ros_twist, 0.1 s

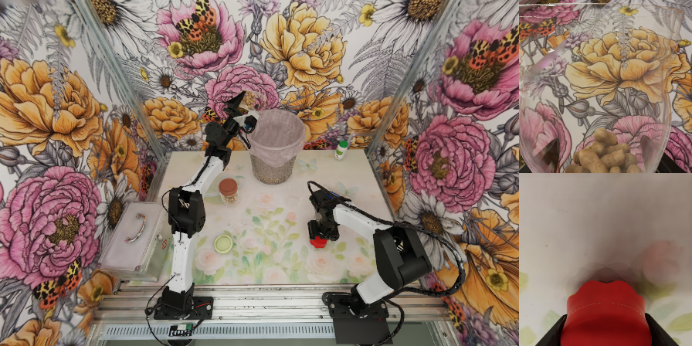R 242 -207 37, -1 2 -100, 1 -100 -2, 65. L 604 69 438, 64 -59 49, 4 -62 -79, 71. Camera -109 30 909, 62 1 -78, -1 -100 -1

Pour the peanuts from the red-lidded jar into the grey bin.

right_twist: {linear: {x: 0.000, y: 0.000, z: 0.000}, angular: {x: 0.00, y: 0.00, z: 0.00}}
right_gripper: {position: 0.095}
left_twist: {linear: {x: 0.069, y: 0.011, z: -0.005}, angular: {x: -0.01, y: -0.20, z: -0.03}}
left_gripper: {position: 0.056}
